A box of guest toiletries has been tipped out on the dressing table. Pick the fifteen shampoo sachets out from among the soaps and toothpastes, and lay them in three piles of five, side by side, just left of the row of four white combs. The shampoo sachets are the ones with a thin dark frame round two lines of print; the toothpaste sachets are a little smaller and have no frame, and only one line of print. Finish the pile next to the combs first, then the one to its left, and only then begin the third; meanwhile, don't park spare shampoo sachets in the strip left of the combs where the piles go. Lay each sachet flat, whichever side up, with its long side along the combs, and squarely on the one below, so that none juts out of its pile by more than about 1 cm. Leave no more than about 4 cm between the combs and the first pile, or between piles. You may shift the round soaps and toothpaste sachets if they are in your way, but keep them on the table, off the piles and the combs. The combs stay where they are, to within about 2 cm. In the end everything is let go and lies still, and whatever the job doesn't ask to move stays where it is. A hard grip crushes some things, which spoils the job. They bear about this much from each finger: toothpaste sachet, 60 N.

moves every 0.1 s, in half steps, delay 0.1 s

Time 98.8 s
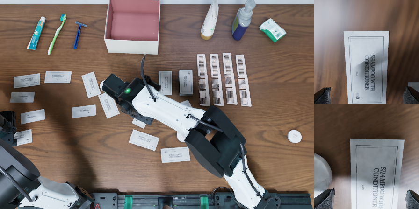C571 R492715317506599516589503454061 L385710295484599495479501598061

R511532492495500493500
R509532492495500493500
R509532492495500493500
R509530492495500495500
R507522495
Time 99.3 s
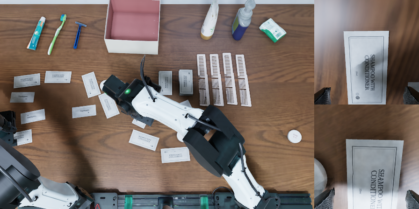C571 R493718316508599515589500454061 L385710295484599495479501598061

R502510498
hold
hold
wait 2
R500502500500500500479
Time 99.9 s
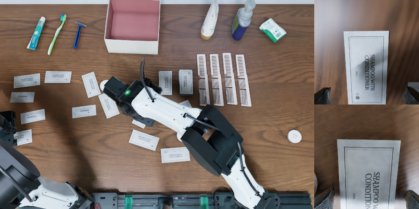C571 R493719316508599514589499454061 L385710295484599495479501598061

R500502500500500500479
R504502497498500498489
R504502497498500498494
R502502498498500498495
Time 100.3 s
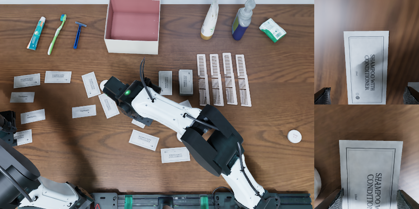C571 R492719316507599515589500454046 L385710295484599495479501598061

R502502498498500498495
R494472503503500506505 L500516500
R489442508508500513500 L500532500
R486422511513500516500 L503544495
R489414508510500512500 L512554488493500493500
R493408505508498511500 L514558487490500491500
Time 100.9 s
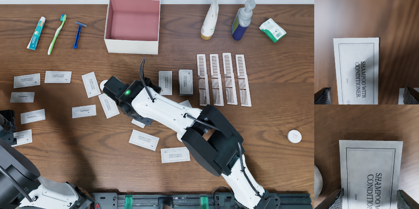C571 R493718316507599515589501454046 L383712297480598499479497598061

R494410511505492507500 L516558485490500490500
R489406518508484509500 L515552483490500491500
R496408537508478509500 L515542483490500491500
R506414550506474509500 L515536483490500491500
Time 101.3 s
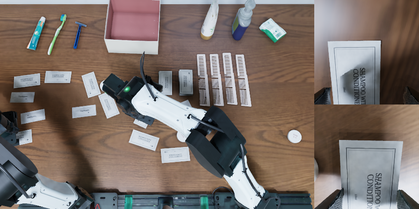C571 R495712315511599512591495459046 L383716297480598499479497598061

R518424568506472511500 L513532484490500491500
R527438576506470511500 L514532485492500491500
R531450576506468509500 L514532485492500491500
R529454574506466509500 L514532485492500491500
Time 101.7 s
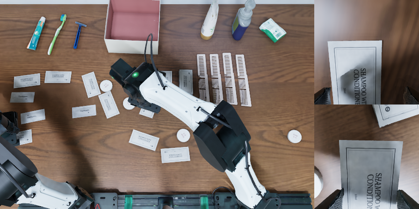C571 R501708325509599512595495468046 L383717297481598498479498598061

R527460576506466509500 L512524488493500493500
R527466576504466510500 L507512495
R529480574503466508500 L502504498
R531488572503466508500
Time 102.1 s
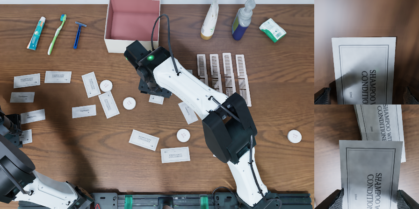C571 R508706336507599513598496480046 L385719296484599495479501598061

R523494563503468508500
R514496558506470509500
R501488540506478509500
R495484531506482509500
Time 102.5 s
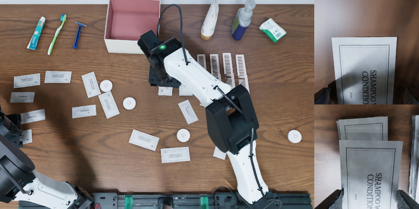C571 R513711343506599512600495492046 L385720295484599495479501598061

R493482528508486509500
R490480526508490511500
R494478521508492509500
R493478517506494509500
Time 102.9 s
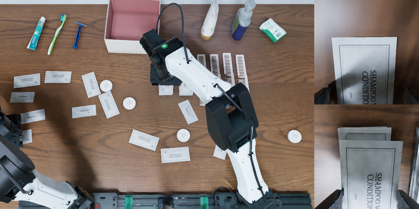C571 R513711344504599513600496496046 L385720295484599495479501598061

R494478515505496507500
R494476515505498507500
R494478515505498507500
R494488513505498507500
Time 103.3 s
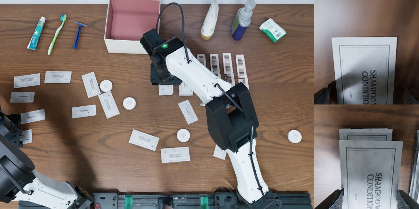C571 R513711345503599513600497497046 L385720295484599495479501598062

R494498511505498507500
R495506505
R501512496
R505516491
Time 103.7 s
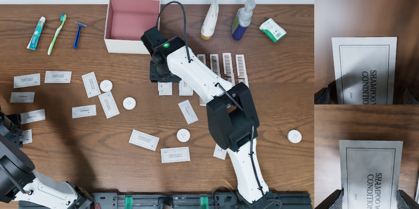C571 R511712347499599516600501498046 L385720295484599495479501598062

R507518491
R507520491
R508526488
R508520488
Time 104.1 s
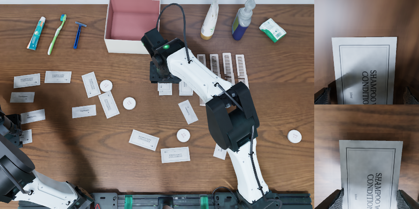C571 R511713347499599517600501498046 L385720295484599495479501598062

R506514489
R507512491
R507512491
R507512491
R507512491
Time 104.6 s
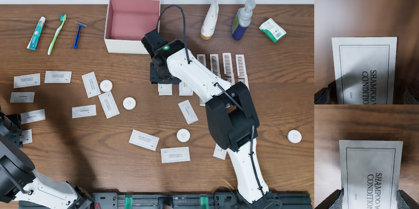C571 R511714347499599516600501498046 L385720295484599495479501598062

R505510493
R503506495
R502504498
hold
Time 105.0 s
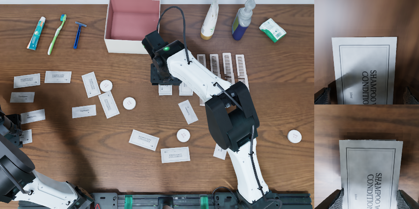C571 R512715346500599515600500498046 L385720295484599495479501598062

hold
hold
R500500500500500500518 L500500500500500500479
R500500500500500500519 L500500500500500500479
R500500500500500500511 L500500500500500500489
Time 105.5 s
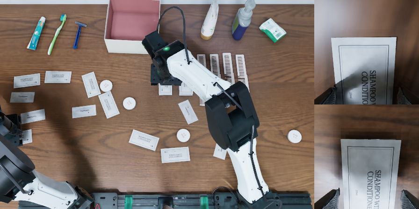C571 R512715346500599515600500498063 L385720296484599495479501598046

L500500500500500500495
L500500500500500500495
L500500500500500500495
R495458505509500505500 L493470507508500509505
R492418512516500509500 L486440515515500516500
R493408509514498508500 L490428510513502514500
R495400505511494506500 L491418508510504510500
